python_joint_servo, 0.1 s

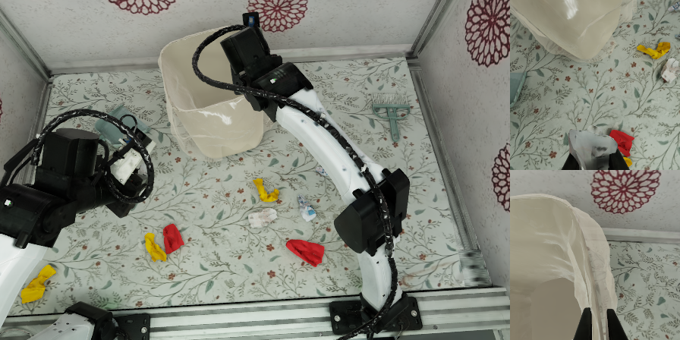R joints 32 120 124 -50 26 18, 505 -69 269, 79 -3 -61, 2 -100 8, 8. L joints -21 66 71 -59 9 19, 260 172 252, 50 -36 -79, -67 -74 -9, 20. Camera -38 -37 888, 43 -2 -90, -6 -100 -1
right.servo_j([0.556, 2.096, 2.166, -0.866, 0.446, 0.321])
right.gripper.move(0.008)
left.servo_j([-0.370, 1.150, 1.245, -1.029, 0.160, 0.330])
left.gripper.move(0.020)

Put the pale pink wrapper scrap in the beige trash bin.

right.servo_j([0.572, 2.078, 2.088, -0.799, 0.392, 0.364])
right.gripper.move(0.000)
left.servo_j([-0.361, 1.133, 1.260, -1.002, 0.173, 0.319])
left.gripper.move(0.000)
